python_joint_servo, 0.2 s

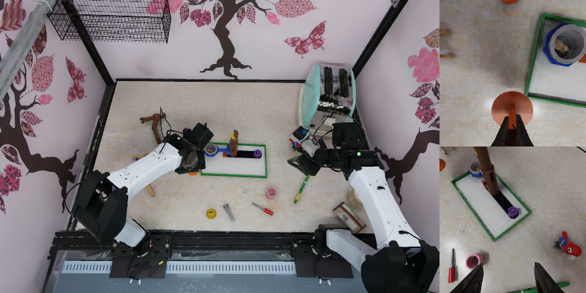R joints 2 62 50 -48 -30 -40, 258 -213 178, 43 51 -75, 76 -65 0, 56. L joints -36 89 62 -51 -9 -43, 263 139 94, 27 1 -96, 13 -99 2, 7. Camera -120 42 918, 49 0 -87, 0 -100 0
right.servo_j([0.030, 1.091, 0.877, -0.837, -0.530, -0.701])
right.gripper.move(0.056)
left.servo_j([-0.636, 1.554, 1.079, -0.888, -0.162, -0.747])
left.gripper.move(0.007)

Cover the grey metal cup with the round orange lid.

right.gripper.move(0.057)
left.servo_j([-0.617, 1.696, 1.243, -0.914, -0.137, -0.657])
left.gripper.move(0.000)
